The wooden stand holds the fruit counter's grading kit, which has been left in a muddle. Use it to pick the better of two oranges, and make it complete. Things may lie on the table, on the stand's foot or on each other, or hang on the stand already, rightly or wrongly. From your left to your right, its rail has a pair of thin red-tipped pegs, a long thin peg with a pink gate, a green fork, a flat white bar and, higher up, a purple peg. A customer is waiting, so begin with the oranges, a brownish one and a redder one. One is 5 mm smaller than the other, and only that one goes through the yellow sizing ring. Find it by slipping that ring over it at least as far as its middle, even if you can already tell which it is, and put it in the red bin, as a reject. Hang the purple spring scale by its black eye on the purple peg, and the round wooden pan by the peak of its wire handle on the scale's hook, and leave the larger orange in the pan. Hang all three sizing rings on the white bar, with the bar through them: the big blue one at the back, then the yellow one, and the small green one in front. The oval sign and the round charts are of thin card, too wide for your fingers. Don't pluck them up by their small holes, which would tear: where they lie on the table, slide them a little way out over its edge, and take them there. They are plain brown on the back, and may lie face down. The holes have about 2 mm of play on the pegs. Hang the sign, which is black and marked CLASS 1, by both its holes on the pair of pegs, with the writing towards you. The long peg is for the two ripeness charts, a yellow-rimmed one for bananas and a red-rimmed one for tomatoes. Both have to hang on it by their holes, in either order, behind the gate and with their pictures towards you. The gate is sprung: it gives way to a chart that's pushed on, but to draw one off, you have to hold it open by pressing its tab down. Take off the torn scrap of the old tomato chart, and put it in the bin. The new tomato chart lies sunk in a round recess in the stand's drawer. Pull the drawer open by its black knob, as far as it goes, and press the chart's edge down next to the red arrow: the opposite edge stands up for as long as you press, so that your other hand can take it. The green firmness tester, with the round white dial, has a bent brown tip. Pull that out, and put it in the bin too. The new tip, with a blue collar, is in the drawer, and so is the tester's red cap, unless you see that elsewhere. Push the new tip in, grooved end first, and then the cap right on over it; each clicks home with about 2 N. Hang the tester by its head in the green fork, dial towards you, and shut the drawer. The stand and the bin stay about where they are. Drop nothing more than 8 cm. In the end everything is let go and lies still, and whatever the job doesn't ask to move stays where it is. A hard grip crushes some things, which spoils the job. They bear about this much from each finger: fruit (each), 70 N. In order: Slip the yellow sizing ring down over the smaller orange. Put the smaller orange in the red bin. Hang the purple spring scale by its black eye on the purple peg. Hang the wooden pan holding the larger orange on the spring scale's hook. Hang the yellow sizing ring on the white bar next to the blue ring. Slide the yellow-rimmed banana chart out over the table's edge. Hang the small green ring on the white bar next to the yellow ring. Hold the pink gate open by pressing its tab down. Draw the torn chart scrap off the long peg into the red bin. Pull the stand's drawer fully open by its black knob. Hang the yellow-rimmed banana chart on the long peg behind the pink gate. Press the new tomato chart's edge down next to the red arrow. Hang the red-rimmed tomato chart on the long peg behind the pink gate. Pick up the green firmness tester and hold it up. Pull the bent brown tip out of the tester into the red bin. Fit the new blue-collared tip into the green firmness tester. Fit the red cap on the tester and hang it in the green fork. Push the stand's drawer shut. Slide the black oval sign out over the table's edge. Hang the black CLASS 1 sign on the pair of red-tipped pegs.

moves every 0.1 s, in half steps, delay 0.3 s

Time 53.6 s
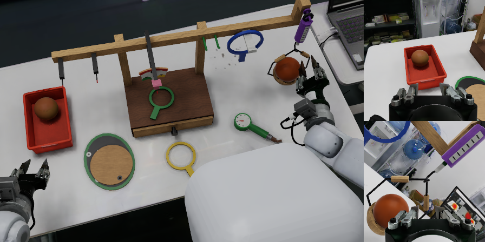C564 R593781440503519598570429512033e643727304 L402791364497561579600501503044e382700229

R451512458482500503500 L546522536484500500508
R451514460480502505500 L547528532482500499506
R446512462479502507500 L549526534484502498508e514552570
R444512464481502507500 L547528534484502500505e500512585
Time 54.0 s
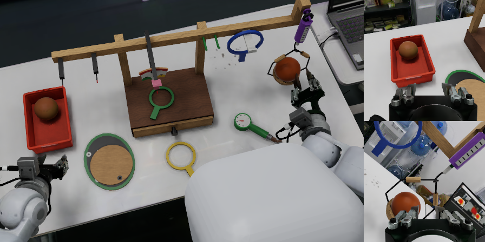C564 R587783429503528596571432518033e645723302 L413798370499573568600501501054e385721236

R444512464482502505500 L543530531481502501508
R444514462480502505500 L545530531481504501506
R444512464481502507500 L543530531481502501508e498468607
R446510464481502507500 L541530532481502503506e503464609
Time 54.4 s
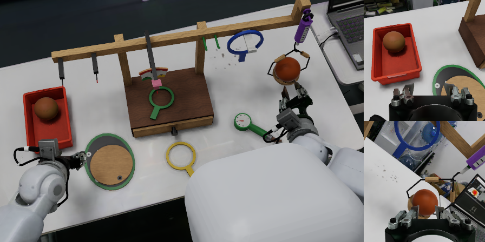C564 R579786422505541591573437525033e644725302 L422804375500581559600500501062e387730248

R446512464482502505500e488478557 L539530533480504505508
R447510465482500503500 L539530531481504503506
R447512465481500503500 L540530530481502503508
R447512465481502503500e479476563 L538532529481502503506
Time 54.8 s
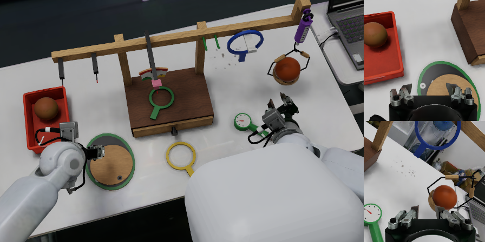C564 R568791413505556582577445533033e641730307 L433812381501589545600499500072e387725271

R445510466482500503500 L536530528482502503507
R444512464482500505500 L527528528484500504505
R447514465482502505500 L517518521489500503500e531462567
R446514464482502503500 L506510514493502502500e521464545
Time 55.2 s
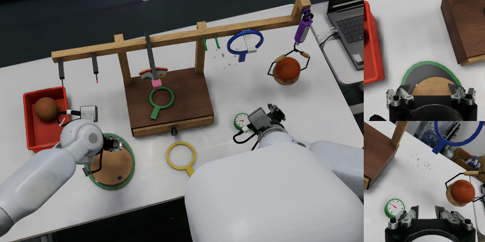C564 R560794406505567574579451538033e638725318 L442818385502595533600498498080e392720289

R446516464481502503500e466498547 L495504509
R447514465480500505500e465496544 L495502505
R451512468482502505500 Le504468516
R451514466482502503500 Le505458520
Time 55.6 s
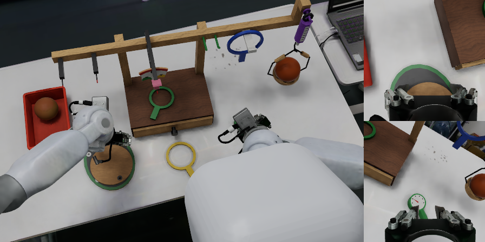C564 R549798398504577564581460543033e632725326 L448822389502597524600499497084e399714302

R447516465480502505500 L493496502
R447514467480502505500e461488545 L494498500
R448514469482504505500e460480549 Le508464517
R451514468482502503500 Le511454522
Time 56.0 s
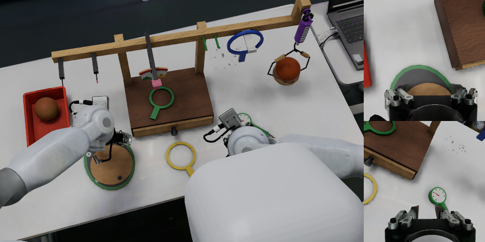C564 R538802388503587550583470547033e624726334 L448823389501597524600499497084e400709305

R451516466481502503500 L493496502
R451516466481504503500
R451516468480504505500e458480538 Le512464518
R449516465480502505500e460470541 Le515456523
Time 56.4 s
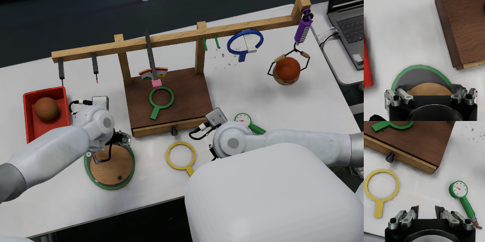C564 R528805380500593536585480549033e617725342 L447823389501597524600500497084e400705307

R458514472485502502500 L495496503
R462514473485502502500
R469512477487502503500e471478523
R484506491493502502500e481464524 Le516464519
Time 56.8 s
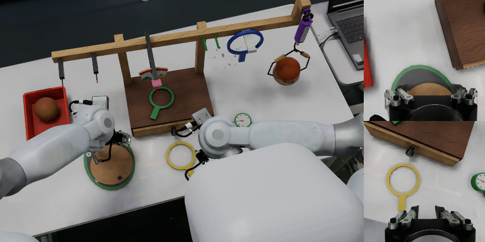C564 R519808373498597524586490549033e610723348 L447823389501597524600500497084e402701309

R488504497496500499500 Le519460522
R486506490494500500500 L493498502
R480506488e481472518
R486504490496502501500e482462522
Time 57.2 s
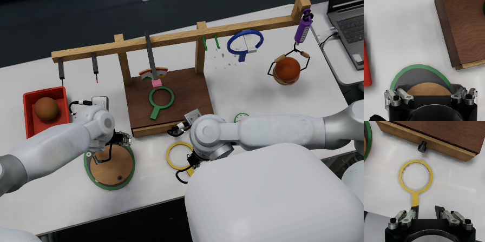C564 R513810368497599515587496549033e604720352 L448823389502597524600499497084e403698310

R489502495496500501500 Le516472517
R489504495 Le518468519
R488506491496500501500e481474516 L496496505
R489506489e479466517
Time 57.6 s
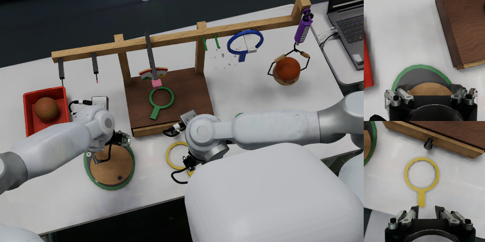C564 R510811366496599511588498548033e601715355 L447823389501597523600499497084e404696312

R497500503
Le510484509
Le508484508
hold
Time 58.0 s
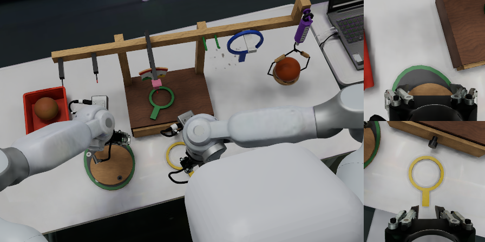C564 R508812365495600509588500548033e599712357 L447822389501597524600500497084e405692313

hold
hold
hold
hold
